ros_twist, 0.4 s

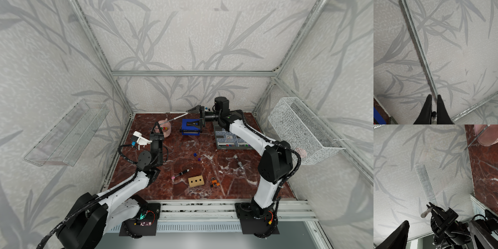R 407 45 307, 8 99 -15, -30 -12 -95, 73. L 335 210 336, 93 7 35, -32 -28 91, 5. Camera -45 55 798, 63 1 -77, 0 -100 -1

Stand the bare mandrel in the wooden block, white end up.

right_twist: {linear: {x: -0.012, y: 0.082, z: -0.015}, angular: {x: 0.00, y: 0.01, z: 0.01}}
right_gripper: {position: 0.062}
left_twist: {linear: {x: 0.000, y: 0.001, z: 0.000}, angular: {x: 0.00, y: 0.00, z: 0.00}}
left_gripper: {position: 0.000}
